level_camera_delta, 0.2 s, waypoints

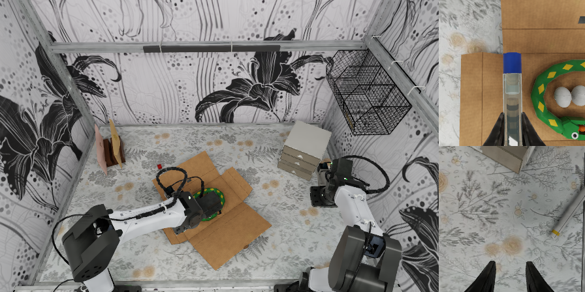R 359 819 416, 5 93 35, 100 -4 -4, 34. L -139 838 356, -30 87 40, 80 0 60, 19. Camera 910, 0 78 63, 100 0 0

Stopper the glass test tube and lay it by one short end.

R532509504506526499501 L500500500500500500481
